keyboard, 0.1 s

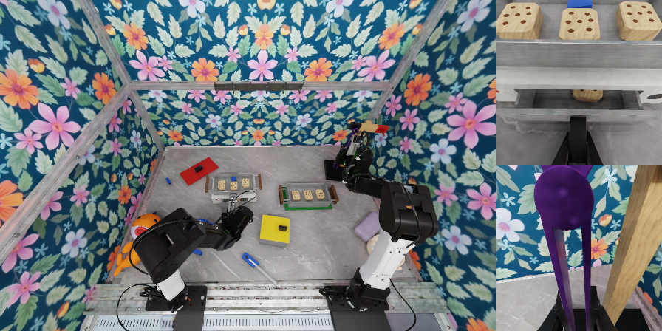R 461 618 610, 17 18 97, 98 0 -18, 25. L -62 774 372, -5 58 81, 100 0 6, 14. Camera 804, 0 77 63, 100 0 0

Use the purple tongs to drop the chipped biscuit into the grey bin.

R> x9 L> s8 x14
